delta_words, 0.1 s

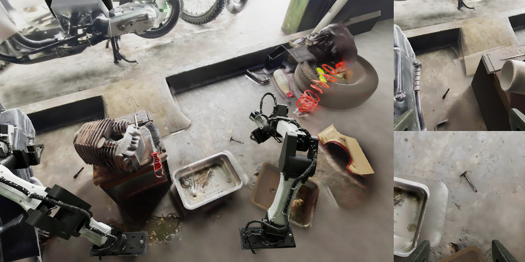R 304 945 626, -30 87 40, 80 0 61, 63. L -585 676 388, -4 56 83, 100 -3 6, 94. Camera 865, 0 83 56, 100 0 0

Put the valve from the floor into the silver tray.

R left 12 down 27 away 27 tipaway 3 ccw 7 tipleft 2 close 1
